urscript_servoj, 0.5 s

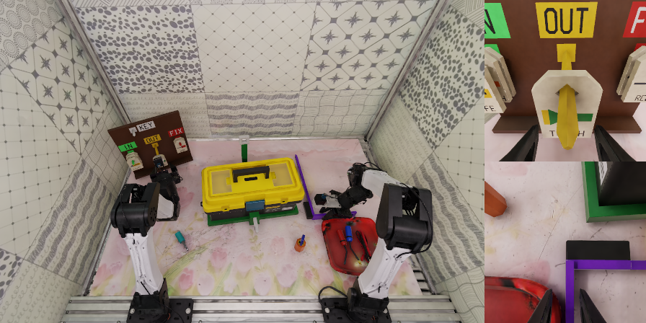R joints -10 111 71 -61 -31 -108, 309 -267 40, -8 54 -84, 100 9 -4, 28. L joints 2 123 48 69 -22 -1, 509 382 89, 91 40 -12, 40 -92 -1, 57. Camera -107 29 895, 62 2 -78, 0 -100 -2
servoj([-0.1692, 1.9328, 1.2454, -1.0724, -0.5384, -1.8799]) # right
rq_move(177) # right
servoj([0.0299, 2.1489, 0.8354, 1.1996, -0.3787, -0.0162]) # left
rq_move(98) # left

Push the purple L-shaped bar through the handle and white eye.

servoj([-0.1496, 1.9273, 1.2012, -0.9918, -0.5508, -1.8401]) # right
rq_move(179) # right
servoj([0.0067, 2.1004, 0.7337, 1.2668, -0.4050, -0.0222]) # left
rq_move(96) # left
